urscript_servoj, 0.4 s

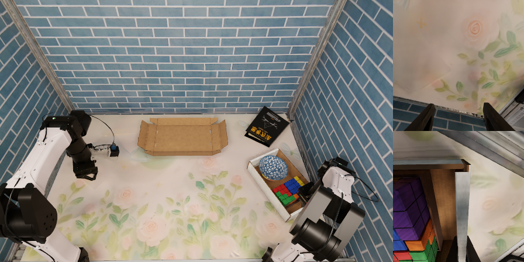R joints -40 91 61 -61 -1 24, 202 -473 64, -1 3 -100, -90 -43 0, 9. L joints 0 97 92 -85 -1 69, 302 306 168, -1 1 -100, -94 -35 1, 60. Camera -119 -62 895, 64 -1 -77, -1 -100 0
servoj([-0.7057, 1.5913, 1.0710, -1.0697, -0.0152, 0.4173]) # right
rq_move(231) # right
servoj([-0.0027, 1.7002, 1.6050, -1.4832, -0.0096, 1.2098]) # left
rq_move(88) # left

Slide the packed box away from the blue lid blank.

servoj([-0.7048, 1.5857, 1.0670, -1.0537, -0.0084, 0.4178]) # right
rq_move(157) # right
rq_move(86) # left
